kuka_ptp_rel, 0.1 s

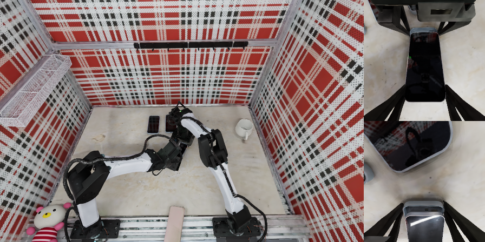R joints 28 143 126 -72 0 52, 432 -77 16, 0 0 -100, -41 -91 -1, 74. L joints -53 108 67 -18 -15 -24, 308 -25 47, 50 -23 -83, -42 -91 0, 71. Camera -119 -69 881, 64 -1 -77, -1 -100 0

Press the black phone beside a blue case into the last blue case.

R: GRIP(69.7)
L: PTP_REL {A1 0.08, A2 -0.15, A3 -0.20, A4 0.11, A5 0.07, A6 0.06}
L: GRIP(60.0)
